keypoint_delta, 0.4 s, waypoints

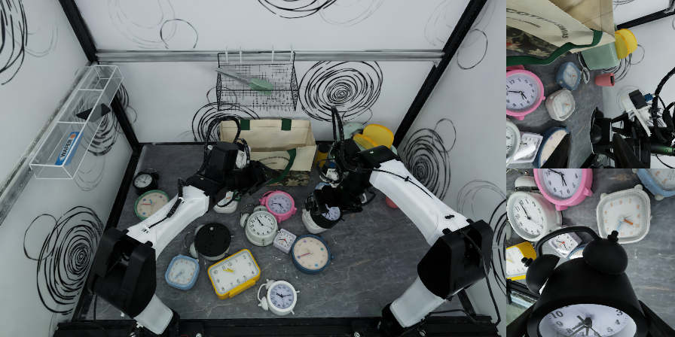R 222 700 417, -27 96 1, 95 27 17, 85. L 50 638 496, 79 44 42, 51 -86 -5, 41. Camera 886, 0 77 64, 100 0 0

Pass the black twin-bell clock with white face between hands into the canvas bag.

R464470564504487454402474567 L518504504497491506506485508
